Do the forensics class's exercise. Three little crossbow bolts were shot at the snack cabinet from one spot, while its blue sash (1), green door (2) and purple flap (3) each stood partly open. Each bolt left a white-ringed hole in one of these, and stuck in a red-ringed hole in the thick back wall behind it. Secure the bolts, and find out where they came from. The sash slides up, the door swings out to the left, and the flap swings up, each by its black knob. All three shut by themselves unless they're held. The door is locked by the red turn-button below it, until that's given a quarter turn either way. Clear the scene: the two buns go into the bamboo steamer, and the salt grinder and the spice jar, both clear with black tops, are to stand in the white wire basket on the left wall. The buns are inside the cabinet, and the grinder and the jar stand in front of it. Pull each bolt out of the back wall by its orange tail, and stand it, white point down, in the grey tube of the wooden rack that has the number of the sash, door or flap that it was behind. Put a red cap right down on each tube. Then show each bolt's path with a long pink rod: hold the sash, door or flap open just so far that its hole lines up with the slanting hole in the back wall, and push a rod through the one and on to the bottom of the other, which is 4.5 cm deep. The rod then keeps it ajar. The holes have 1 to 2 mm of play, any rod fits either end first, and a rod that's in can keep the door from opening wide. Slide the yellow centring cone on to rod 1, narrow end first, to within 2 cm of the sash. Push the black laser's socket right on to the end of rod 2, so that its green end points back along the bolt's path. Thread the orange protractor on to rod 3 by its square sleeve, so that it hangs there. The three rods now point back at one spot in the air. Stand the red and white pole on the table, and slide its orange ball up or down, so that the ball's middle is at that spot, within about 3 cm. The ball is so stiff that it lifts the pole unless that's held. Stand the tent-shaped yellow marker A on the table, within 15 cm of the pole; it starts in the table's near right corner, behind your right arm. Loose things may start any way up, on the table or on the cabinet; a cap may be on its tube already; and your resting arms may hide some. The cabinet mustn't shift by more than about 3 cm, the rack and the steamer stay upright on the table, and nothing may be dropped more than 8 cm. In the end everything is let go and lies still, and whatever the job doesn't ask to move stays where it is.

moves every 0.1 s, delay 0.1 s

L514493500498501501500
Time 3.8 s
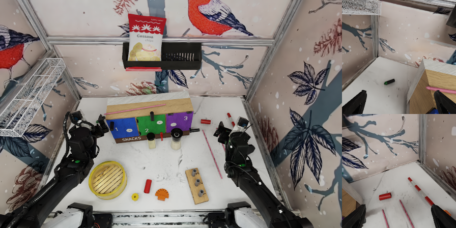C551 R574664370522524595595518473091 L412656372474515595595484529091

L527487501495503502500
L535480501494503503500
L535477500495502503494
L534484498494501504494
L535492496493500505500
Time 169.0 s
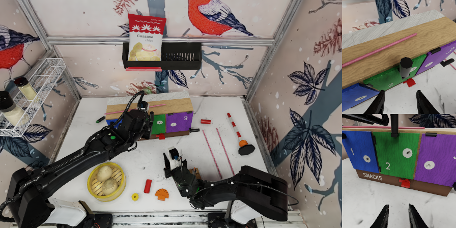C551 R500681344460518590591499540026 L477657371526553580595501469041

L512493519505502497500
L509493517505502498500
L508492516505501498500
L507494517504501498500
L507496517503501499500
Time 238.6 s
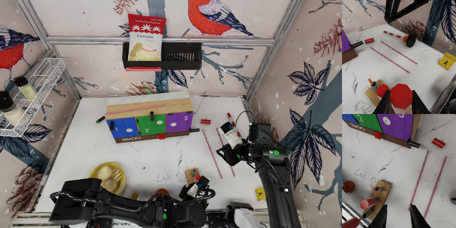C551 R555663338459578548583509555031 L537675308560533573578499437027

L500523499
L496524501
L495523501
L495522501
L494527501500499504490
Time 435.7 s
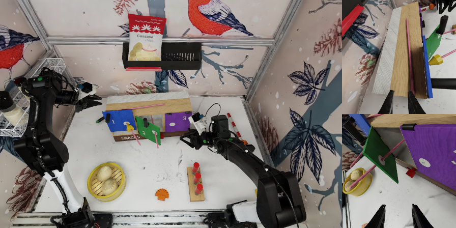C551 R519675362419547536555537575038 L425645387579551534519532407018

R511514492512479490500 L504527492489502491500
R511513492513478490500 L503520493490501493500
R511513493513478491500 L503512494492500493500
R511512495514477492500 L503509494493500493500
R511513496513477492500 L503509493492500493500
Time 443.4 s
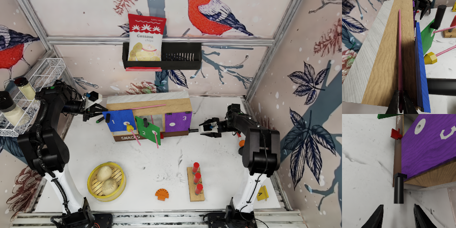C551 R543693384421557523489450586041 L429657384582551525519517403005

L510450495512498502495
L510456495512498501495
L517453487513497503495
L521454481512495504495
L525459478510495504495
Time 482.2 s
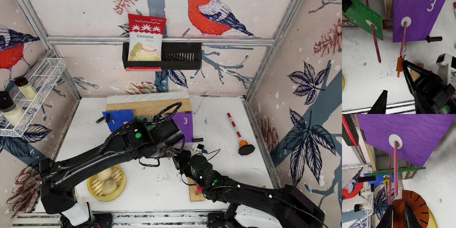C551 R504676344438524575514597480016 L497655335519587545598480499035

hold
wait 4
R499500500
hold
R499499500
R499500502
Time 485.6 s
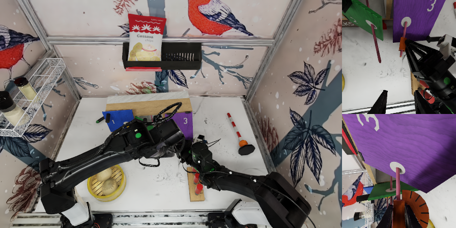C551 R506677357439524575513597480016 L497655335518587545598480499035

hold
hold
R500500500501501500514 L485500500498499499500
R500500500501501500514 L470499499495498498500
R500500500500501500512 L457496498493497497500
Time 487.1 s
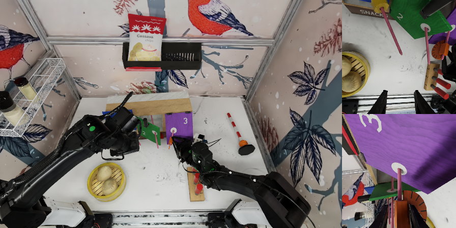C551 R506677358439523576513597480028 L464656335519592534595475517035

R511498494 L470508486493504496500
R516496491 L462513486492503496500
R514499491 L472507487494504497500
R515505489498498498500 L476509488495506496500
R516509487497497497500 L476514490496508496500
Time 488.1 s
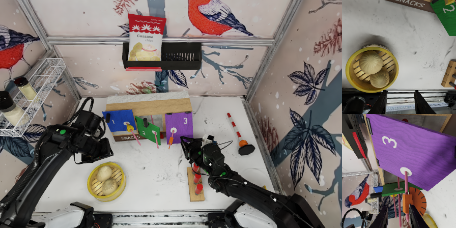C551 R515672354441521578511598482028 L437668332521596521594475522035

R500511494498497498500 L487516505502512494500
R500510494499497498500 L491515511504514493500
R500508495499497499500 L491519517506516492500
R500506496 L485526521506516491500
R500501498 L490519517506514492500
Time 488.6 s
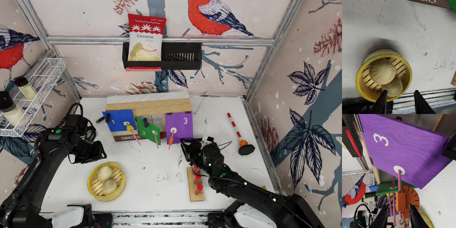C551 R516675353440524576513597480028 L428678334526595517595471515035

L493515522509516492500
L492514526511516491500
L488520530512517490500
L492516524510514491500
L493513527513514491500
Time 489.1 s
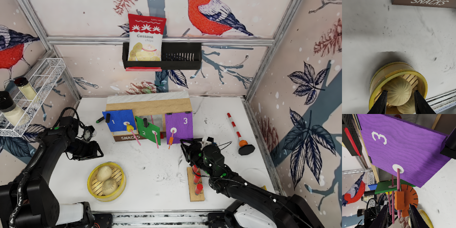C551 R515675353439524575514597480028 L420689342534593516594465502035

L492510532516515491500
L488514536517515490500
L493509528514512492500
L493504532517512493500
L491500538520512493500
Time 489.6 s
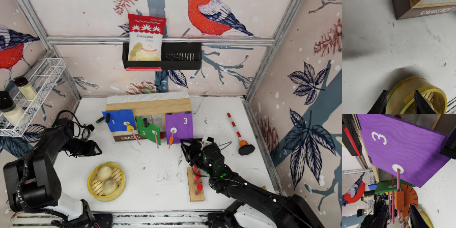C551 R516675353439524575514597480028 L415697351542588520591460486035

L487502542521512492500
L484501547523512493500
L484497549525512494500
L485494548525511495500
L483493549526511496500
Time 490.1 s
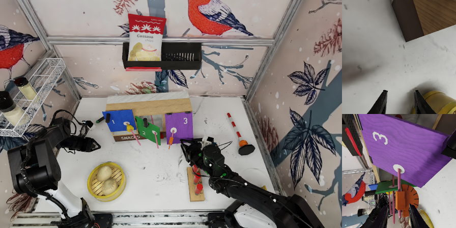C551 R515675353439524575513597480028 L408704363548582530587460470035

L482493549526511496500
L483492546525510496500
L482490546525510497500
L481488546526510498500
L482486543525510499500
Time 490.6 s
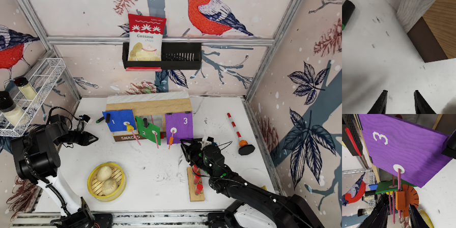C551 R515675353439524575513597480028 L400707379552574542583469454035

L481485543525509499500
L480485543526509500500
L482485539524509500500
L481486540524509500500
L482486539524509500500
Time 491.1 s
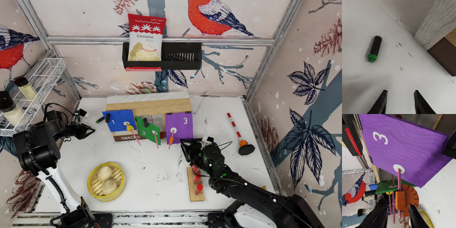C551 R515675353439524575513597480028 L391707394553564555579485441035

L483487538523509500500
L489487527518507499500
L497491521514506498500
L502494517511505497500
L505497517510505497500
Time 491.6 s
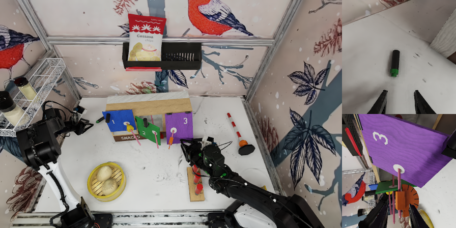C551 R515675353439524575513597480028 L387708404554557562577497436035

L505498516509504497500
L507496515508504497500
L508494515507504496500
L507494514507504496500
L506495513506504496500
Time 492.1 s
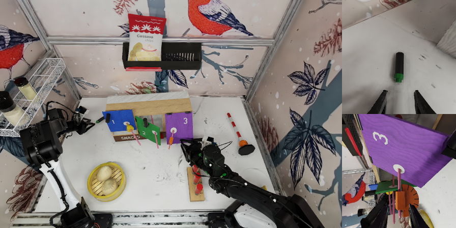C551 R515675353439524575513597480028 L388711407554556563576500435035

L506496512506503496500
L505494510506503495500
L505492508505503495500
L504491506505503495500
L504491505504503495500
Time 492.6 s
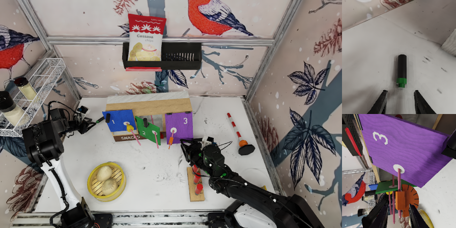C551 R515675353439524575513597480028 L388712409553555564576501435035

L505491505504504495500
L505491505504504495500
L504492504504503496500
L504495501502502497500
L502497500
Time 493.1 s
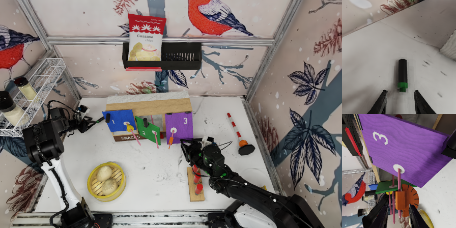C551 R515675353439524575513597480028 L389710410556552565575501434035

hold
hold
hold
hold
L503504505
L508508510500501500500
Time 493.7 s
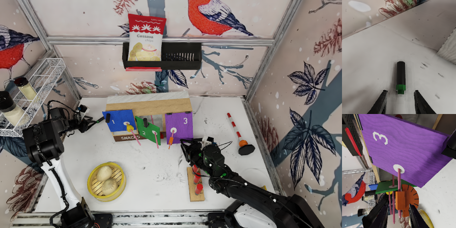C551 R515675353439524575513597480028 L389710410558550565574500433035

L507508509
L509508510
L508506509
L506505510
L504504508
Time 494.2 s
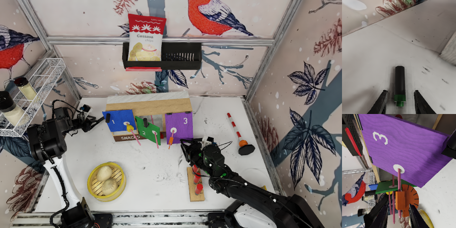C551 R515675353439524575513597480028 L393713414560549563573499432035

L503504507
L502505507
L502505508
L503506509
L503507508
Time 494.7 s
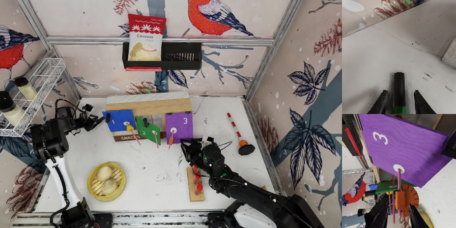C551 R515675353439524575513597480028 L395714416561548563573499431035

L500505507500499503500
L498504505500499503500
L496503503500498503500
L497503501499498503500
L497504501499498503500
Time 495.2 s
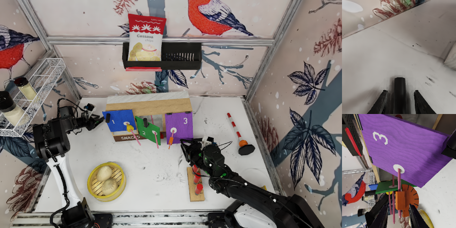C551 R515675353439524575513597480028 L396714417561548563572499431035

L497504501499498503500
L498503500499499502464
L499502500499499502464
L500502500500500501484
L500501500500500501484
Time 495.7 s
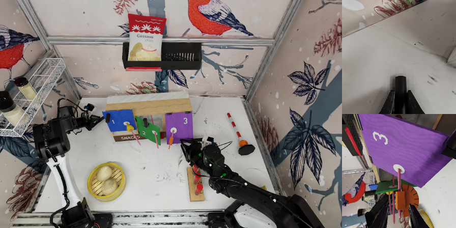C551 R515675353439524575513597480028 L396715418559549564573500432016

L500501500500500501484
L499501499
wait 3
L500493499
L500484499
L501470496499498503490
L503456494498496505490
L504450493499496506490
L507442491500494508490
L508444488499492509490
L509451484497490509490
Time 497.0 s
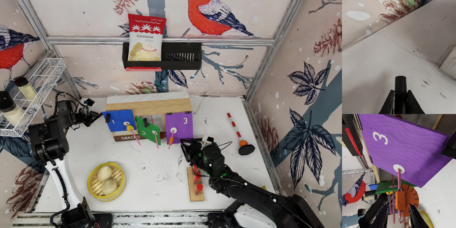C551 R515675353439524575513597480028 L396703416551556565576506435016

L509451484497489510490
L507451483497487510490
L507452482496487510490
L507451481497486509490
L507452479498485507490
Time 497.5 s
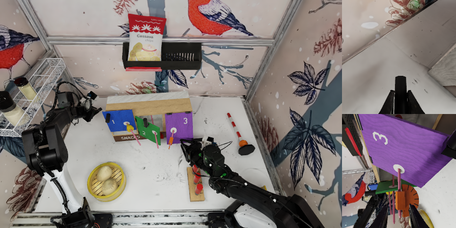C551 R515675353439524575513597480028 L401686411533565568581517444016

L507453476499485506490
L504467481499488503490
L505467481500488502490
L506466479501487502490
L509460475501486502490
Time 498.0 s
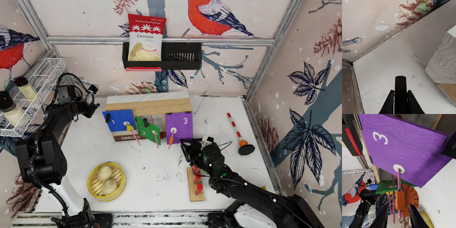C551 R515675353439524575513597480028 L403673405517569571586525455016

L508463481503489501490
L507460481504488501490
L507463479504487500490
L510461475504486499490
L513455472506486498490
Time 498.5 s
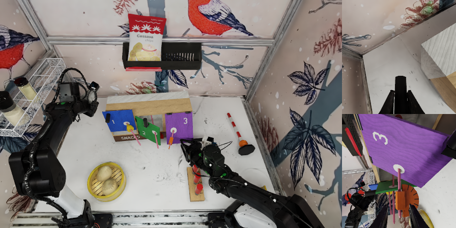C551 R515675353439524575513597480028 L409660398504568573590530468016

L512455470507484497490
L512459470506484496490
R504496496503498496500 L513462468506483495490
R508491493505495492500 L513464467506483494490
R511487490508493489500 L513462466507482493490
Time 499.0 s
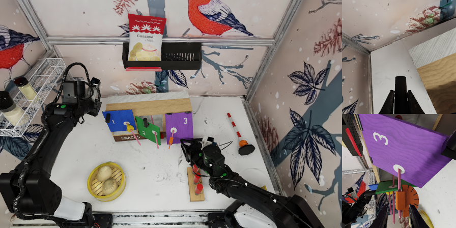C551 R516674353439524576514597481028 L416648389494564577593531481016

R507491491506493490500 L506469475507486494490
R504493490505491489500 L507470475507485493490
R504493489505490487500 L511470473508485492490
R507486488508489486500 L519467468509484490490
R503484490508491490500 L512468474509487491490
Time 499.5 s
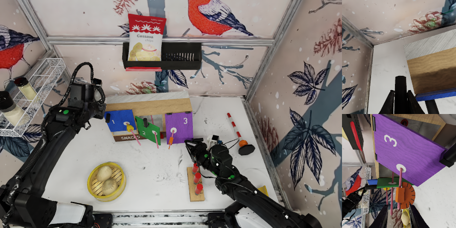C551 R521671350437525573525596489028 L423641379486562577596528495016

R501488490507490489500 L511472474508486491490
R501492489507489488500 L514479473506485491490
R504489488508489487500 L524484469505485490490
R502487490508491491500 L514485476506487492490
R500488489508489490506 L510488478505486492490
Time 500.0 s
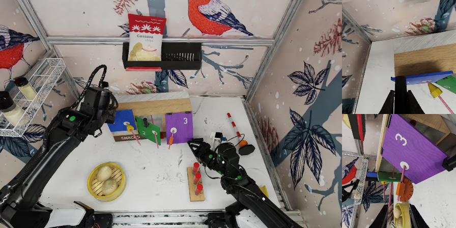C551 R524668347434527570537593500028 L436636369483561578598522504016

R499491490508488489506 L513493477504486493490
R501490489509488488500 L524495474504488493490
R499489490508490491500 L517496482504490494490
R498489490509489492500 L513503485502490496490
R498490491509488491500 L515506485502490497490
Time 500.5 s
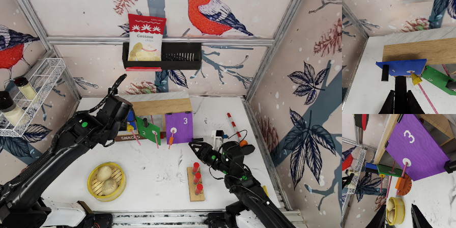C551 R525666345430529565546588510034 L446637361480560577598517512016

R500489491510487490500 L525509482501492498490
R498488492509489492500 L518505487502493497490
R497489492510488492500 L514506488502492498490
R496491492510488491500 L515507486503493498490
R498490493511487491500 L524510484502494499490
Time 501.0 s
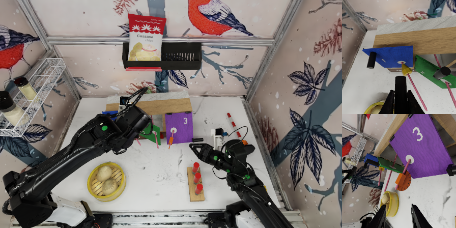C551 R526665343426531560553581524034 L457643355477562575597518515016

R497489494510489493500 L517507488502495499490
R497492496510488493505 L515508489502494499490
R495494497510487492505 L515509487503495499490
R496494498511486492500 L522512484503496499490
R495492498509489494500 L516509488503496500490
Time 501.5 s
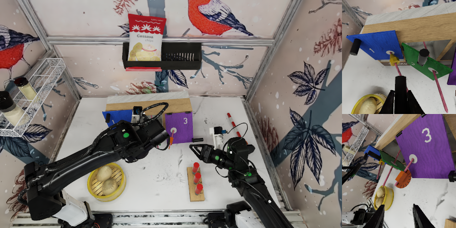C551 R526665343423532555557574536038 L468649350476562575597519515016

R495493498510488494500 L514510488502495499490
R494494500511487494500 L515510487503495498490
R495494503512486494500 L521514483503496498490
R495494501510488495500 L515510487503496499490
R494494502512487496500 L513512487502495499490
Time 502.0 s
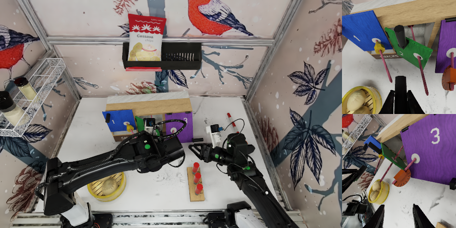C551 R526666344419534548557566548038 L479658343477563574597519514016

R492494504513486496500 L514512486502495498490
R492495507515485495500 L519516482502496498490
R493491506513488497500 L513512486502496499490
R490498508515487497500 L511514491502496499490
R488501510516486497500 L510513495502495498490
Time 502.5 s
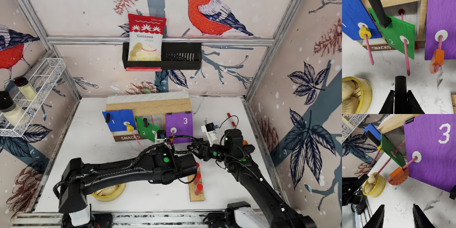C551 R524670346416536541554559560038 L487666337476563574597519515016

R486505512516485497500 L512514495502496498490
R486505510515486497500 L508510500502497499490
R487499508516487499500 L502503505502498499490
R487496507515488500500 L497497509502498498490
R487496506512489500500 L496496510
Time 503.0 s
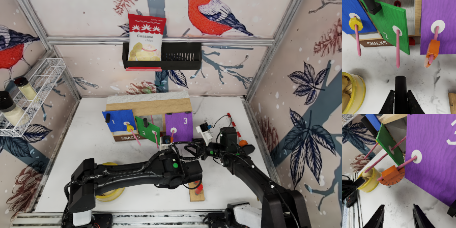C551 R522677351414537534549550571038 L492672335475563574597518517016

R488495504510491500500 L494496510
R489494503509491500500 L492496509
R490494503509492501500 L492497508
R490496503508492501500 L491497508
R490496502507492501500 L491497507
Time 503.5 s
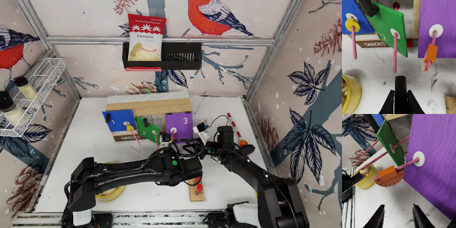C551 R520680353412536532546543578038 L492672338477563574597516518016

R491495500505493501500 L491496506
R492492500505494501500 L491496504
R492490499504495501500 L491496503
R493490499504495501500 L491496503
R493491499503496502500 L490496503
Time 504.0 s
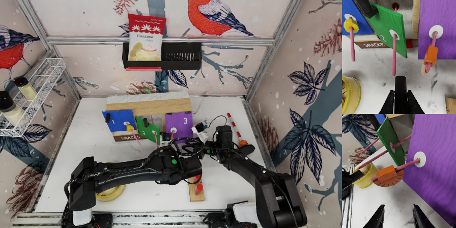C551 R519680353411535530544541580038 L492672339476563574597516517016

R494492499502496502500 L491495502
R495494499502496501500 L493494501
R497496499 L496493500
R498499499 L496494500
R499502498 L497495501
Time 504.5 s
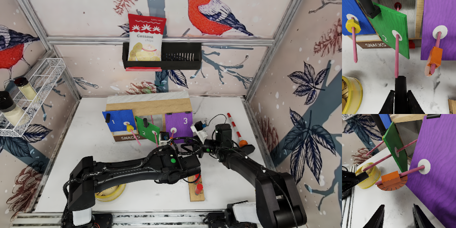C551 R517678354410533528540538583038 L491673339475563574597517518016

R500503498 L497495500
R501503499 L497495501
R501502499 L497495500
R501502499 L497496501
L497496500
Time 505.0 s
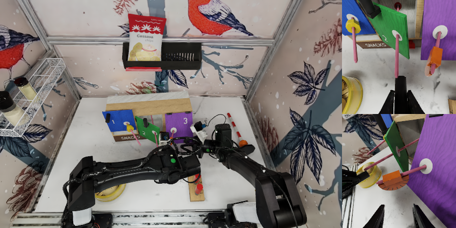C551 R517678353410533527540539583038 L491673339475563574597517518016

L497496501
L497496501
L497496501
L497496501
L498496501
L498496501
L498496502
L498496502
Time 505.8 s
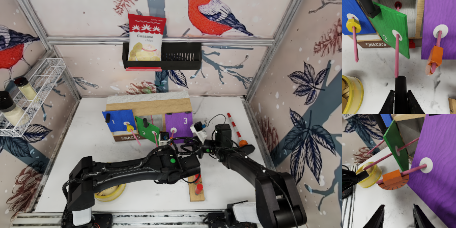C551 R517678353410534527540539583038 L490672339475564573597517518016

L499497502
L499497502
L499497502
L499497502
L500496498
L500495495
L501495493
L503493491
L504491490502500499490
L505492492
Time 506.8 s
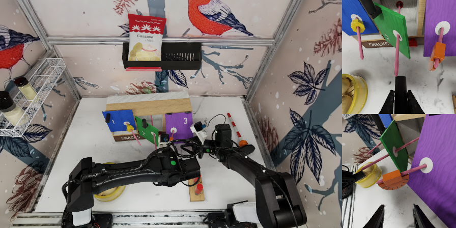C551 R517678353410534527540539583038 L489671337473562574596521517016

L508501493499500496490
L514517491494500495490
L518526490491500495490
L520529489490500494490
L520529489490500494490
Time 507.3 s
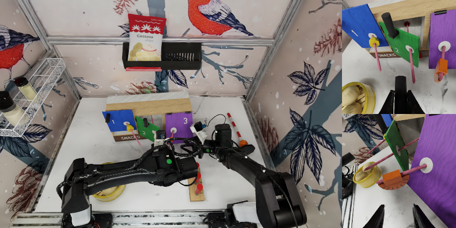C551 R517678353410534527540539583038 L485662338471554579596522520016

L520529490490500494490
L517527491490500494490
L513522492490500495490
L508514493492500496490
L504509494494500497490
